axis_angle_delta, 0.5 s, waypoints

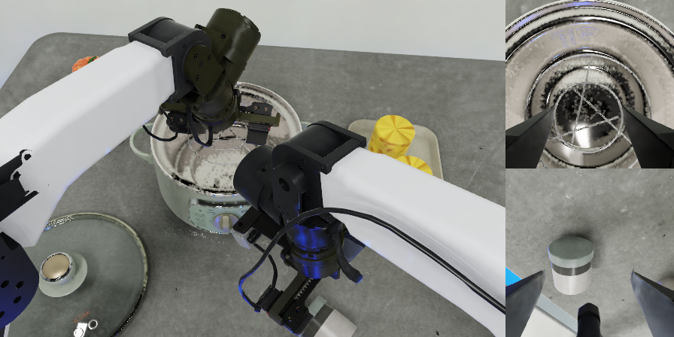R 268 -66 96, -5 -19 -98, 82 -57 7, 88. L 490 86 133, 41 -5 -91, -11 -99 1, 67. Camera 73 6 605, 60 6 -80, 9 -100 0

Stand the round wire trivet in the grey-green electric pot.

right position: -1.3 0.7 -0.4; rotation: -0.92 0.38 -0.12 3.0; gripper: 8.9
left rotation: 0.20 -0.93 0.31 0.3; gripper: 2.7
